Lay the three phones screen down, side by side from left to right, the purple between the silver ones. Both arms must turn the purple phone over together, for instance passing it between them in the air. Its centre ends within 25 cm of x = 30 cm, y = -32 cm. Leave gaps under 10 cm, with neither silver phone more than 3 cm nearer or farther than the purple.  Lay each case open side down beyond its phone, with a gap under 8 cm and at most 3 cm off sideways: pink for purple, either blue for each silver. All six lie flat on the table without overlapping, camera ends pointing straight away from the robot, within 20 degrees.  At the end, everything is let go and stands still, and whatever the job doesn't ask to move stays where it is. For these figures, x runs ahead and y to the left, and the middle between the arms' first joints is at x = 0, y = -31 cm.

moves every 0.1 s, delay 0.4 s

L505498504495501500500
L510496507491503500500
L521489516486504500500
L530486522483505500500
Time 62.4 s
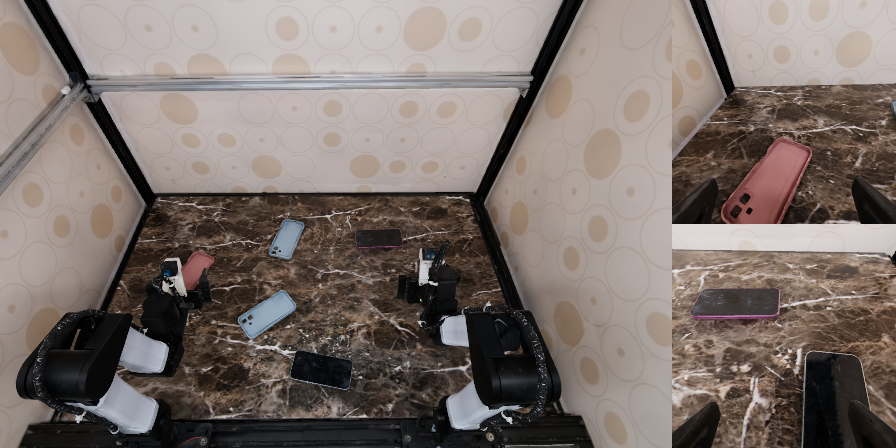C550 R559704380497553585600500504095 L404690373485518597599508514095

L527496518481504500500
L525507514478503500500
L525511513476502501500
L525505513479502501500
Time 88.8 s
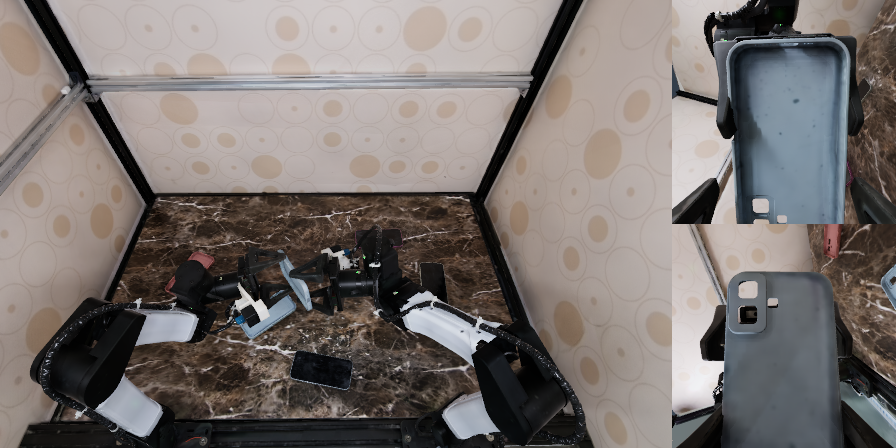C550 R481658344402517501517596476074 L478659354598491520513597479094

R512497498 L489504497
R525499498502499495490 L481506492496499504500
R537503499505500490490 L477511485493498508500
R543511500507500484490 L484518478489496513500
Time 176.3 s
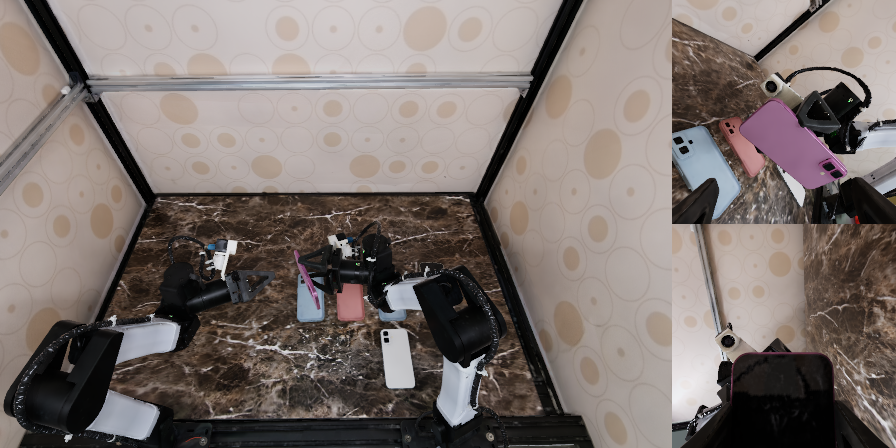C550 R482677367402513512512599491071 L465673361589507545531419451094

R499477505511500506490 L502489503479502485500
R499478504511500506490 L505489502480502486500
R499481504509500505490 L507490501480502486500
R500484503508500504490 L509489499487503489500
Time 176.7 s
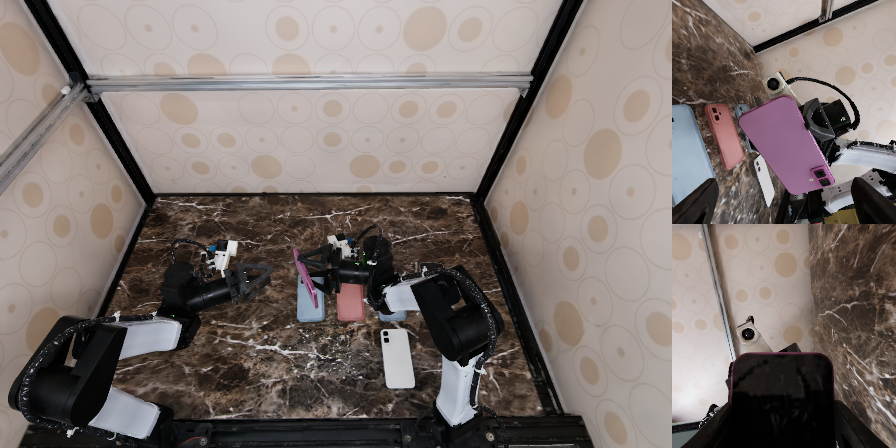C550 R481675367401509513508599489071 L465673361589506544520406473094

R500489503505500502490 L511490499493502492500
R500492503504500501490 L512490498498502495500
R500495502 L513491498501502497500
R500497501 L511492499503501499500
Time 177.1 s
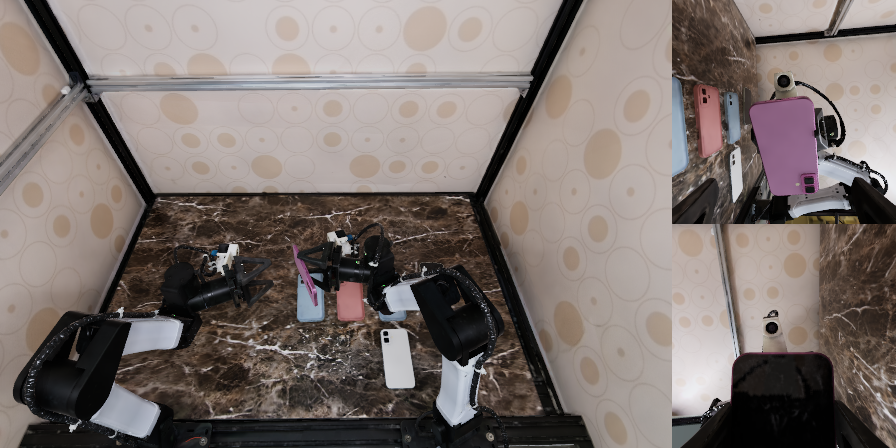C550 R481672367401505513504600494071 L465673361590504544507400497094

L508493500503501500500
L506493501504501500500
L505493501504501500500
L505493501504501500500
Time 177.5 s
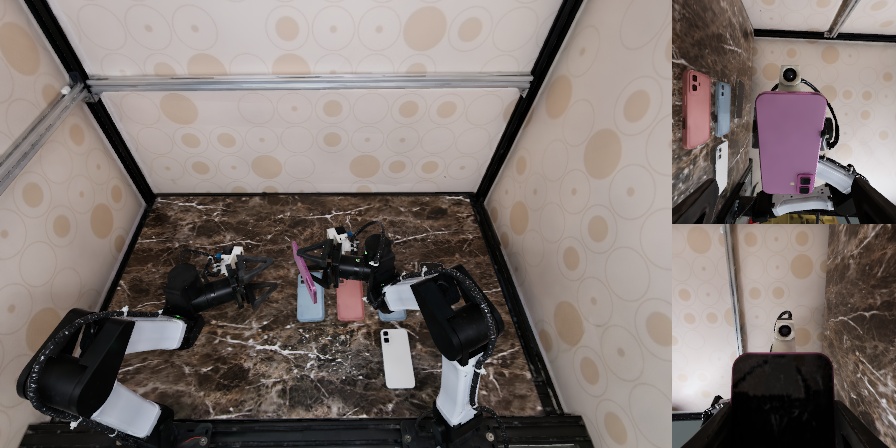C550 R481670368401503513503600497071 L468672360591503542501400504094

L505493501504501500500
L505493501504501500500
L504494501504501500500
L502496500
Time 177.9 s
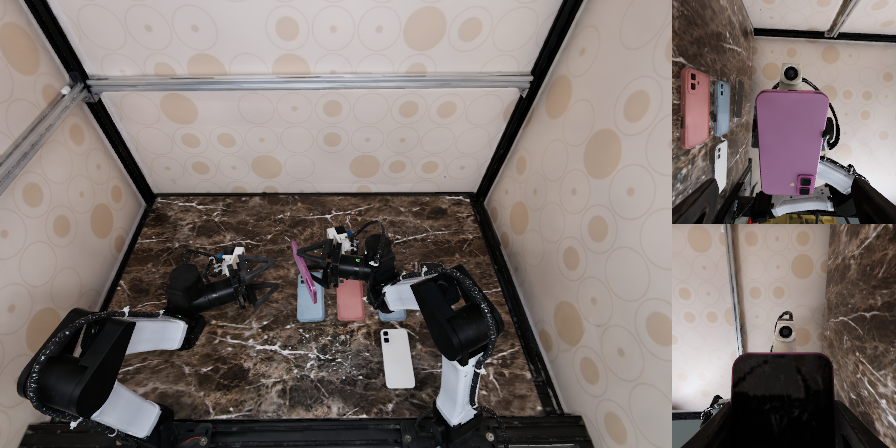C550 R481670368401503513503600498071 L468672360590503543501400504094

L501498500
hold
hold
hold
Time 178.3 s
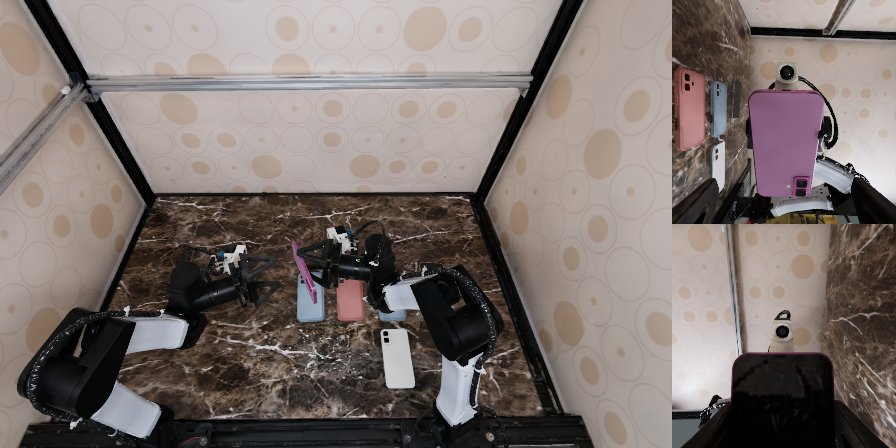C550 R481670368401503513503600499071 L469671361591502542501400503094

hold
hold
hold
hold
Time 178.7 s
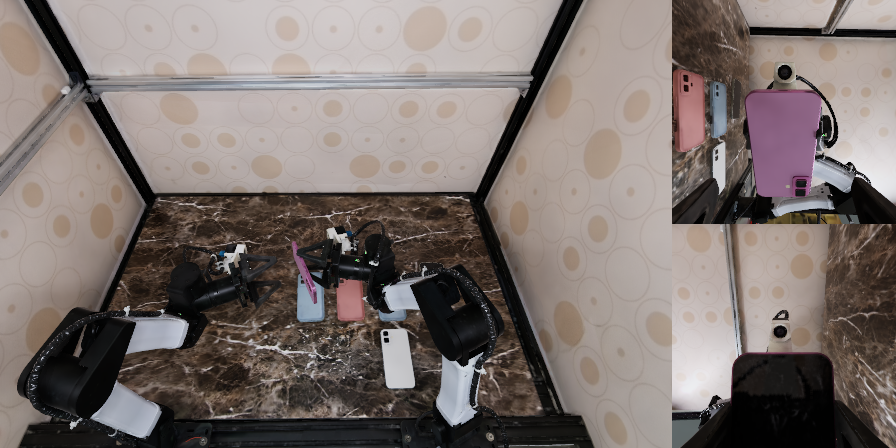C550 R481670368401503513503600498071 L470670361591502542501400501094

hold
R500499500522500497490 L500501503499502500500
R500499500544500494490 L499500505499505500500
R500499500563500491490 L498500512499508500500
R500499500573500489490 L497501515499511500500
R501499500578500488490 L495502519499513500500
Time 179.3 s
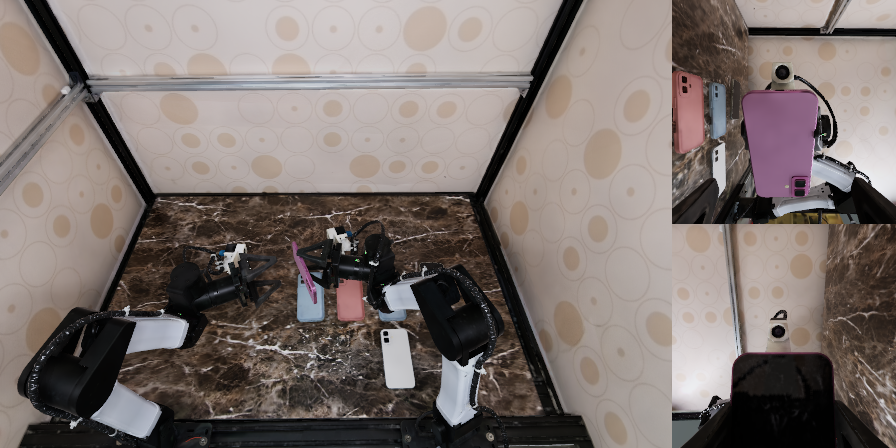C550 R481670368401503513503600500071 L470670361591501542501400500094

R501499500580500488490 L495503519498514500500
R501499500581500488490 L496503517498515500500
R500499500581500488490 L495503516497516501500
R500499500559500491490 L495505508496512501500
